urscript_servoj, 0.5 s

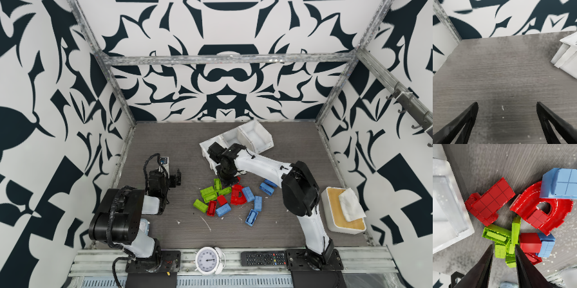R joints 47 125 104 -62 1 113, 305 25 75, 8 8 -99, -91 -40 -11, 33. L joints -4 91 18 45 -3 2, 372 293 64, 88 1 -48, -2 -100 -5, 92. Camera -97 63 884, 61 0 -79, -1 -100 -1
servoj([0.8268, 2.1739, 1.8070, -1.0872, 0.0165, 1.9759]) # right
rq_move(164) # right
servoj([-0.0611, 1.5939, 0.3225, 0.7873, -0.0522, 0.0324]) # left
rq_move(0) # left

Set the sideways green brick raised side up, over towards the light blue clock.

servoj([0.8325, 2.1893, 1.8332, -1.1298, 0.0166, 1.9820]) # right
rq_move(166) # right
